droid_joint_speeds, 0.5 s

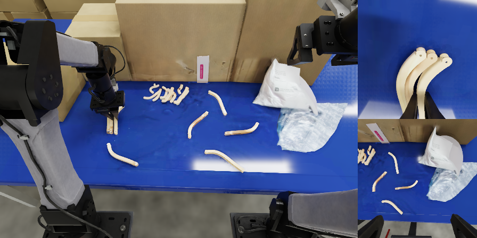R joints -13 76 98 -85 -7 -11, 273 -271 310, 46 3 -89, 1 -100 -3, 92. L joints 1 113 74 -52 1 -8, 347 237 16, -2 0 -100, 15 -99 0, 11. Camera -75 3 562, 60 1 -80, 1 -100 -1

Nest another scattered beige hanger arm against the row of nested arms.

[0.00, 0.00, 0.00, 0.00, 0.00, 0.00, 0.00, 0.00, -0.07, 0.08, -0.15, 0.00, 0.00, 0.81]
